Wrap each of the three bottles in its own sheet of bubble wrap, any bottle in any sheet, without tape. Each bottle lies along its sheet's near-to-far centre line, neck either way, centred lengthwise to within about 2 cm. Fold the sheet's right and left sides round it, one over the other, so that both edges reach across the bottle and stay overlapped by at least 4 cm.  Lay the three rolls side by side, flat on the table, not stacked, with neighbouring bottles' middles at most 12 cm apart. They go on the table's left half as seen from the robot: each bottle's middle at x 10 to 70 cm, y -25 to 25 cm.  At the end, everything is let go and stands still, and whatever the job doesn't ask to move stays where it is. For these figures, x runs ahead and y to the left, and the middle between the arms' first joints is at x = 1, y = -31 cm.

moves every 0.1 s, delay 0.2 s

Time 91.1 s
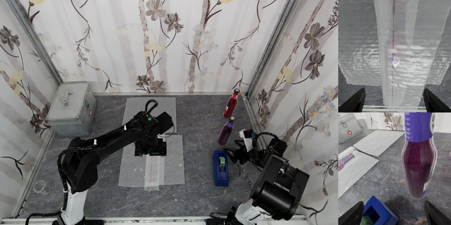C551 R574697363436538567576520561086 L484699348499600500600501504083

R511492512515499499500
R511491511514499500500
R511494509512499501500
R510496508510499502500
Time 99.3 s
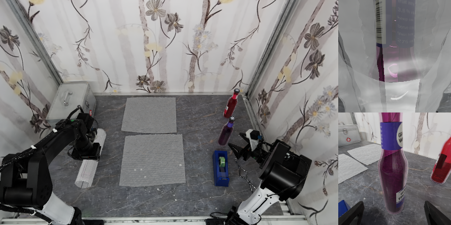C551 R582698371435518573575501566086 L415707347500600497600500500055

L468509499500502501490
L466510499500502500490
L461511499500501500490
L456517500
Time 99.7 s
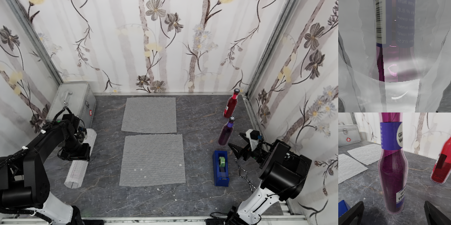C551 R582698371435518573575501566086 L403708347500600499600500502055

L459523501500501500490
L471535503
L482543503499503500490
L493540502498504500490
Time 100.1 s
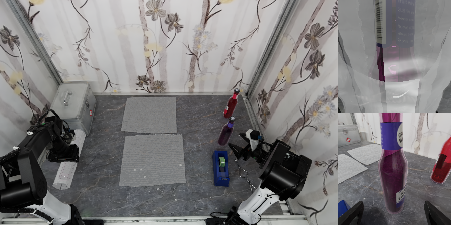C551 R582698371435518573575501566086 L390710346500600501600500505055

L498532500498503500490
L499522501499502500514
L499516501
L504514498498501500518
